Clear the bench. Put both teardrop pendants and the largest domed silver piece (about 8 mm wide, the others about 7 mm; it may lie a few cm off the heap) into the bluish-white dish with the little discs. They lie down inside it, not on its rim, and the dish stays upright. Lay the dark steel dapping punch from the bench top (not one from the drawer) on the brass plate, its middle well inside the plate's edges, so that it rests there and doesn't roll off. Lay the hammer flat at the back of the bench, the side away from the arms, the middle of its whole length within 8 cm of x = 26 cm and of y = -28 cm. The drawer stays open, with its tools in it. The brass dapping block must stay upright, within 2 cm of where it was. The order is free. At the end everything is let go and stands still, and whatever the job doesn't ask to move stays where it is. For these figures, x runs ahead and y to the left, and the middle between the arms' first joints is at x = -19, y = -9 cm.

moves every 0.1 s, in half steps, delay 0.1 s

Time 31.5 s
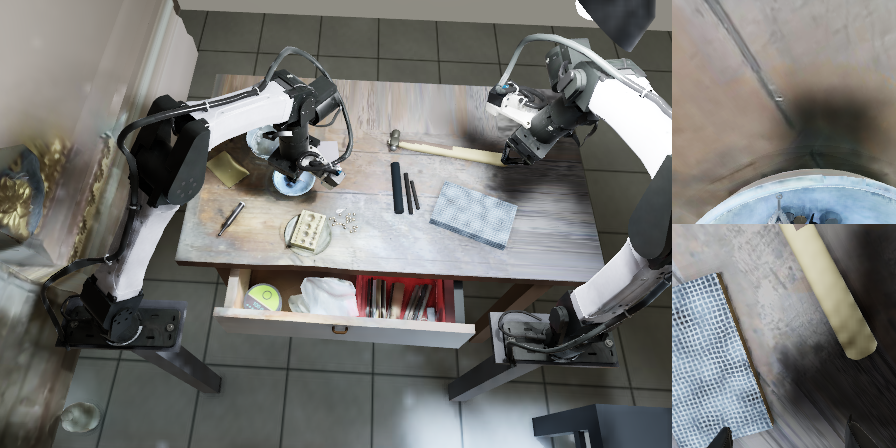C563 R584690388476595520567502574050 L477718390496600498447496415019

L501476503
L502468501
L501448503
L506428507
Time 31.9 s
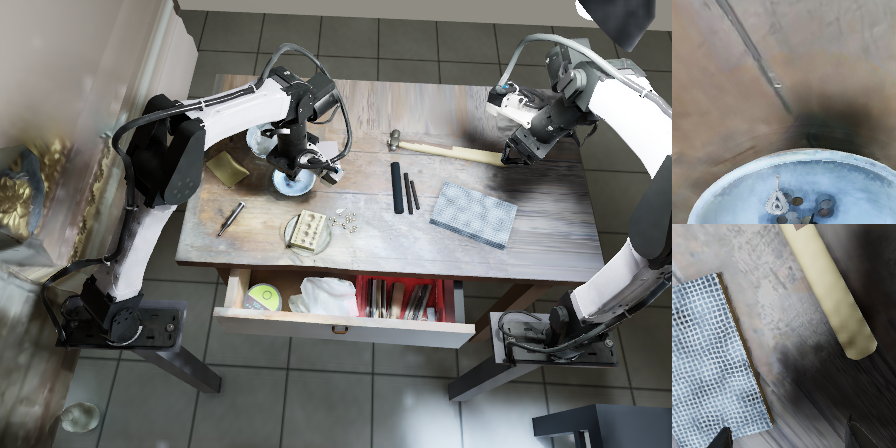C563 R584690388476595520567502574050 L476715390496600497448496415019

L510438512504500495500
L511460511505500493500
L508482507
L505490504
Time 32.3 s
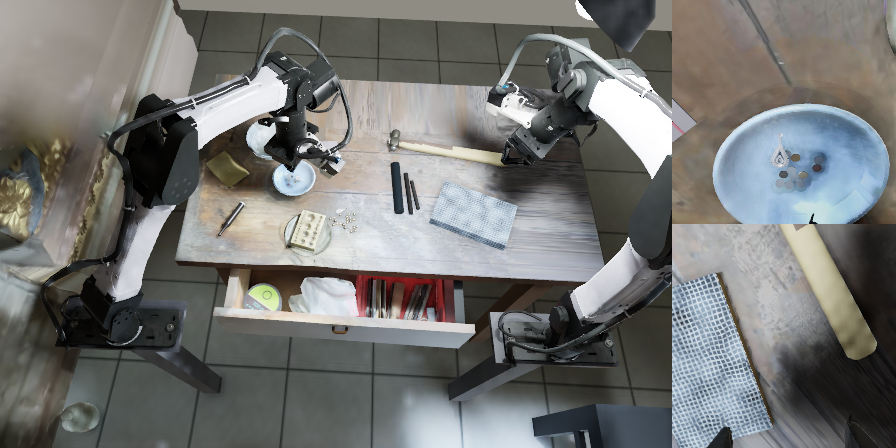C563 R584690388476595520567502574050 L477708391497600498448497415019

L506490502
L506492502
L507492503
L506494502
L504496500
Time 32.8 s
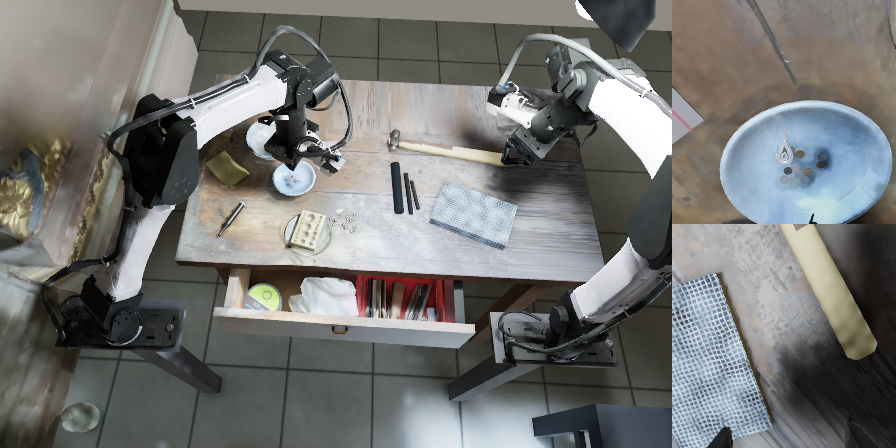C563 R584690388476595520567502574050 L477707391498600499448498415019

hold
hold
L501504498
hold
hold
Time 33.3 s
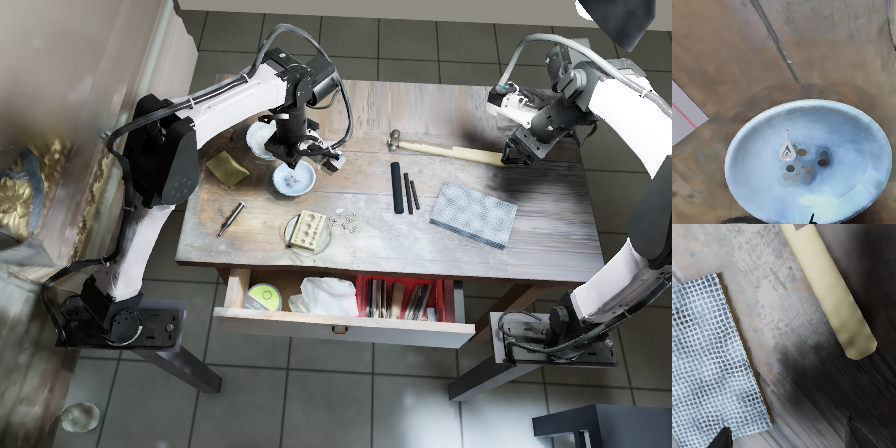C563 R584690388476595520567502574050 L477707391498600499448499415019

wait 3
L516504485499494502500
L535506470499488502500
L559506452499476502500
L579512433499466502500
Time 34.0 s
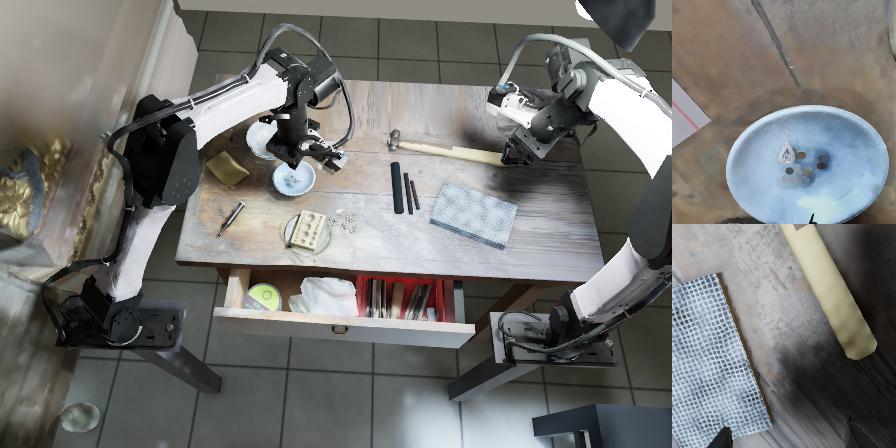C563 R584690388476595520567502574050 L479706390499600499451499413019

L592520421499456504500
L591532417496446505500
L585538423496444505500
L575536430496446505500
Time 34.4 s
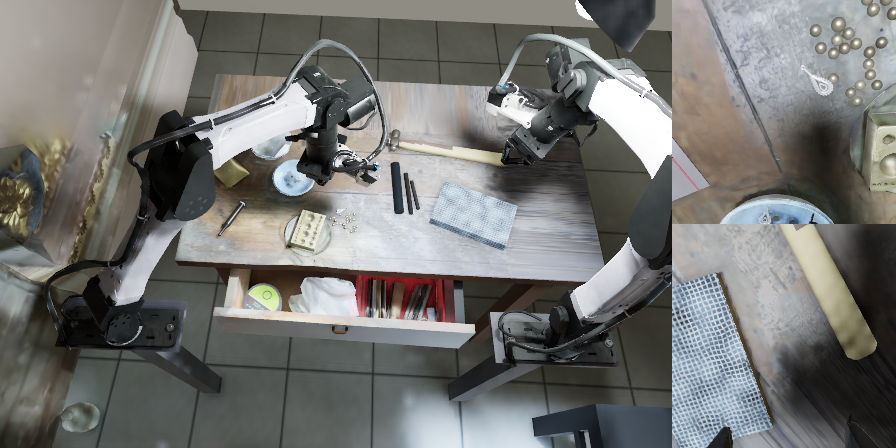C563 R584690388476595520567502574050 L494705378500600501466501406019

L562536442496452505500
L553536451498458506500
L538538463498468506500
L526536471498476506500
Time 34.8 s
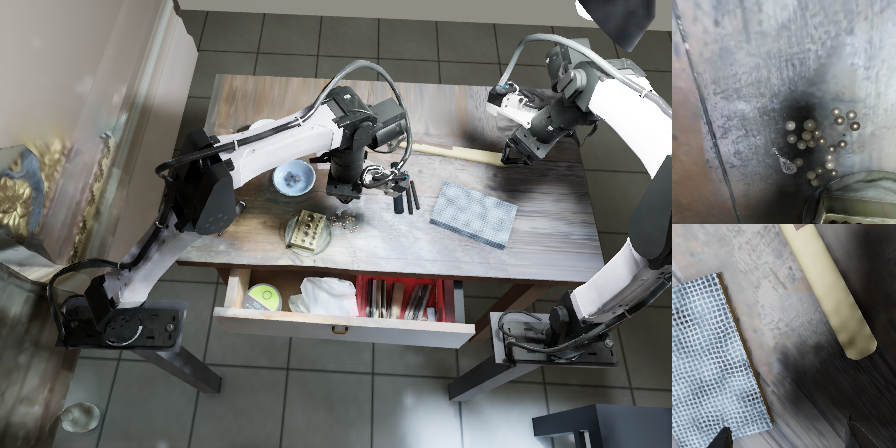C563 R584690388476595520567502574050 L505706370501600500486500401019

L513532482498484506500
L507530488497490507500
L504528489497496507500
L504530489498498506500
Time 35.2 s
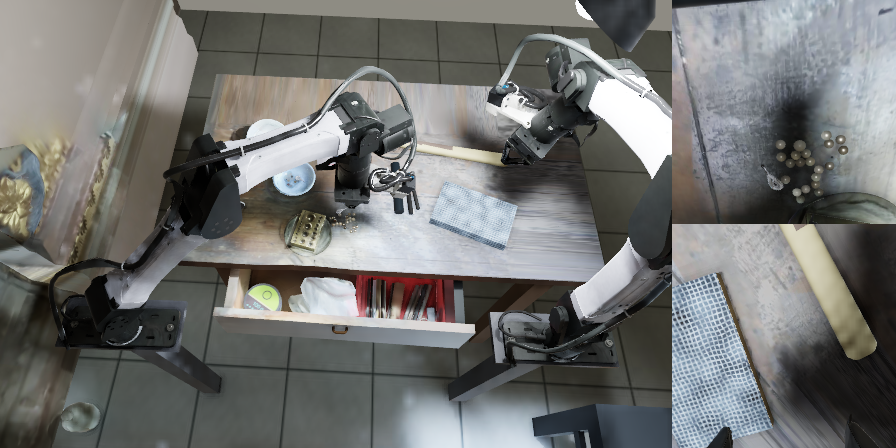C563 R584690388476595520567502574050 L507707368501600500494500400019

L504530489498498506500
L500530487497500507500
L500528489497500507500
L500520494
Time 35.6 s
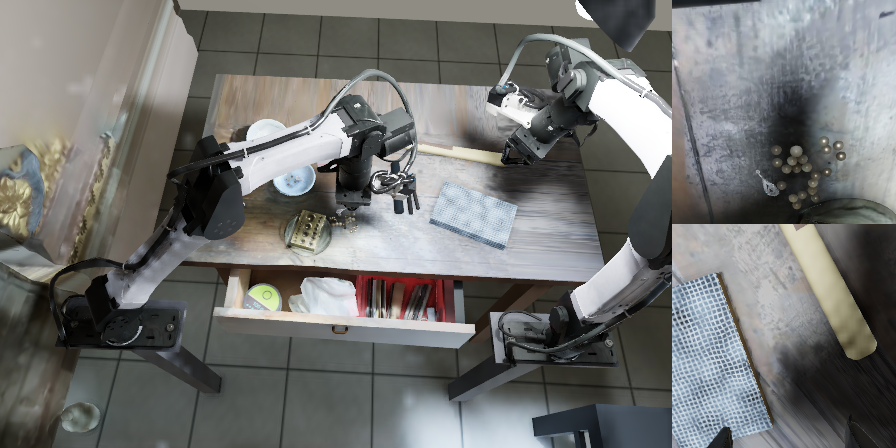C563 R584690388476595520567502574050 L507709367499600499495499400018

L503504499
L501496503
L501494503
L499496502
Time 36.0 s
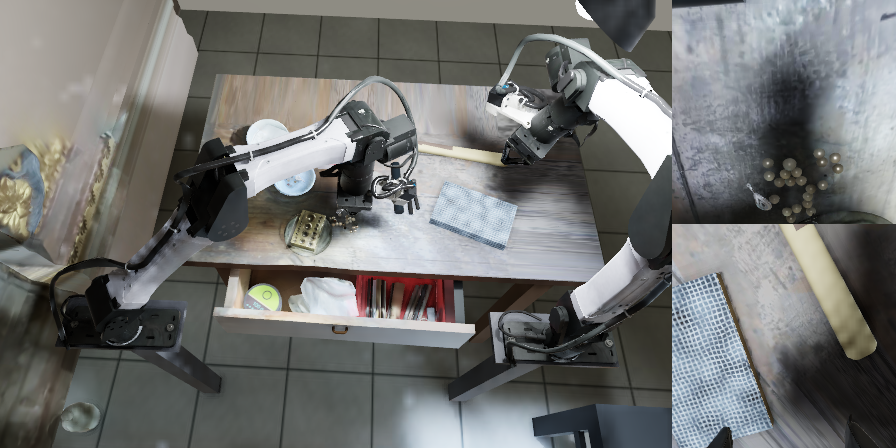C563 R584690388476595520567502574050 L507711367498600499495498400018

L499496502
hold
L499496502
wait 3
L504512500503500499495
L510528495503500499495
L507540494
L500546489
